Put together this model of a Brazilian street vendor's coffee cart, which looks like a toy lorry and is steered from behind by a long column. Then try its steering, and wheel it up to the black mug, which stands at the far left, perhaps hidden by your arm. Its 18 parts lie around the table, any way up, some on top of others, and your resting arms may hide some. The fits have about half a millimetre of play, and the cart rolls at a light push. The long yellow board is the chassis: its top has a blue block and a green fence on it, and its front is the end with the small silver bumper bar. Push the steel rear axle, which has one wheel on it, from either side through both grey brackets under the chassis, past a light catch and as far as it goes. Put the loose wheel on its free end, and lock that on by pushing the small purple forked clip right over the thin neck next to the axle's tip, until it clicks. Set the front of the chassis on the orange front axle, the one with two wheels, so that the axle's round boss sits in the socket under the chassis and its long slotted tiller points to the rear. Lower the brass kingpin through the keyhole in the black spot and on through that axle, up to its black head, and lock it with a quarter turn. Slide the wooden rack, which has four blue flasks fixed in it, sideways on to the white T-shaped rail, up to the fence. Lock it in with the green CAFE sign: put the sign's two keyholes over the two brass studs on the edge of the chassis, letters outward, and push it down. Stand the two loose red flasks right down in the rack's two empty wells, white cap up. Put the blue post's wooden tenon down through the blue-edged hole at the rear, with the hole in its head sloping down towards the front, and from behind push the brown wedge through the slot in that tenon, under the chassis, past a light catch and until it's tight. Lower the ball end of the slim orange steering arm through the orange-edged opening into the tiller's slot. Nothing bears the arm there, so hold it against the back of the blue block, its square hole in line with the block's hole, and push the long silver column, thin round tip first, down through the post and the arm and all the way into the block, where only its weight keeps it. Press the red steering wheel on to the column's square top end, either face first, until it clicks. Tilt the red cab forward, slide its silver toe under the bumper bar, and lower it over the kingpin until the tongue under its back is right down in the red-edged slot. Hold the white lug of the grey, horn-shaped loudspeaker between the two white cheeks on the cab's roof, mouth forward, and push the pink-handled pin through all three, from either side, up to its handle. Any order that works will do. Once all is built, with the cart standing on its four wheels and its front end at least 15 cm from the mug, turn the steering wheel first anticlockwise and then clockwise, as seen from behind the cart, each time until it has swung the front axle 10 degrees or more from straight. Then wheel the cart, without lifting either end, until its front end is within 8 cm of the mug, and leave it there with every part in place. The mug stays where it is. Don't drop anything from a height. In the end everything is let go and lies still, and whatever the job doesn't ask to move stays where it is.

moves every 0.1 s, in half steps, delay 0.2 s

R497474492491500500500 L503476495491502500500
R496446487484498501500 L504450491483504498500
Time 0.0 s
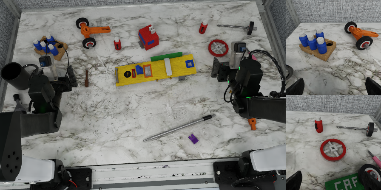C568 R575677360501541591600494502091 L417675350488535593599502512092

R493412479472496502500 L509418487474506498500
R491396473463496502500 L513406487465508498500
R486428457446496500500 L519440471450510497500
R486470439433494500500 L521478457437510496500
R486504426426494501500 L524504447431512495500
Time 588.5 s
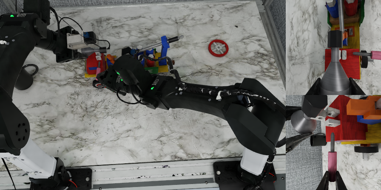C568 R458663333422548541552586499012 L448656355549583529509528404042

L500506500
L500508500
L500506500
L499508502
L497508501
L497508501
L497508501
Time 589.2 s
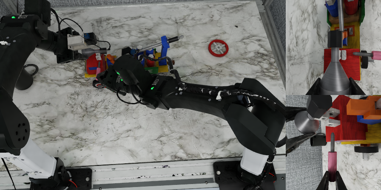C568 R458663333422548541552586499012 L448657354549583528509528404042

L500508500
L500508500
L499506502
L497506501
L499504502
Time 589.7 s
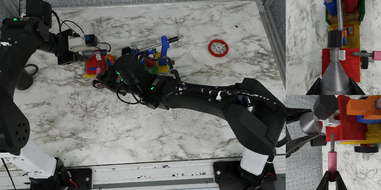C568 R458663333422548541552586499012 L448659354549583528509527404042

hold
hold
hold
L498502499
L498504499497500501490
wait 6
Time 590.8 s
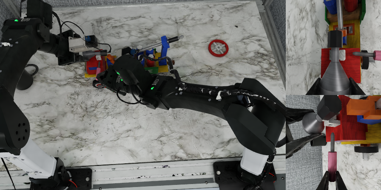C568 R458663333422548541552586499012 L448660354548583528509527404042

L500496500
L500496500
L499496502
L499496502
hold
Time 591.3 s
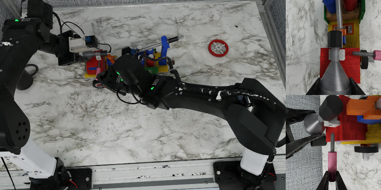C568 R458663333422548541552586499012 L448661354548583527509526404042

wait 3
R500500500501496503490
R502500501501492503490
R501500498502488505490
R503500499504484506490
R503502499502488505490
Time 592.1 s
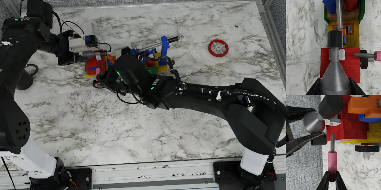C568 R458662333421547539551586500012 L448660354548583527509526404042

R504508496501492503490
R504512491
R504514491
R505516494
R504510496
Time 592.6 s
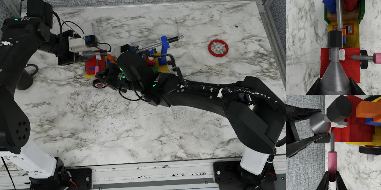C568 R458661333418544536549587503012 L448660354548583527509526404042

R501504498
hold
hold
hold
hold
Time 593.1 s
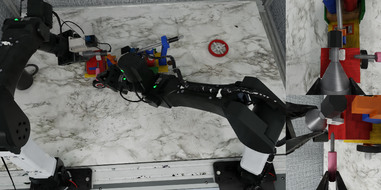C568 R458662333418545535549587504012 L448660354548583527509526404042

hold
R502502505
R504502511
R504502511
R501502516
R498502517
R496502513
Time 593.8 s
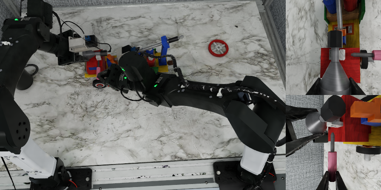C568 R459662334418544535549587503012 L448660354548583527509526404042

R495500511
R492494507
R491490504
R490490506
R492492507
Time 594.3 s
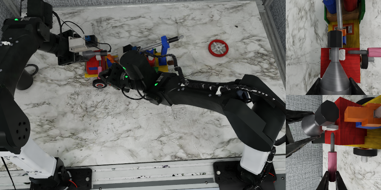C568 R460664335418545535549587503012 L448660354548583527509526404042

R493494505
hold
R500504500
R502504501
hold
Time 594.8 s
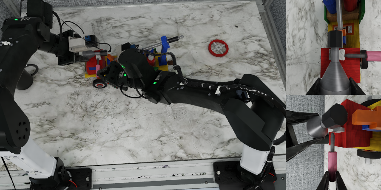C568 R458662336417544535548587504012 L448660354548583527509526404042

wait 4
R499500502
R500500504
R499500506
R500500509
R501500507
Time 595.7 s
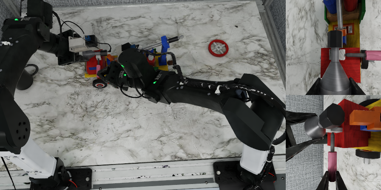C568 R459663336418545535549587503012 L448660354548583527509526404042

R499500506
hold
hold
hold
hold
